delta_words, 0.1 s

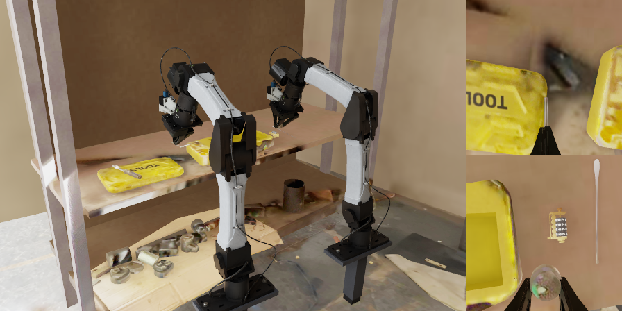R 162 431 1367, -21 88 42, 88 -2 47, 27. L -167 409 1137, -30 87 38, 77 -1 64, 2. Camera 932, 0 37 93, 100 0 0

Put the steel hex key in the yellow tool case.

R right 21 down 20 away 3 tipnear 1 ccw 2 close 5 L right 48 up 1 away 58 tipaway 1 cw 2 close 2
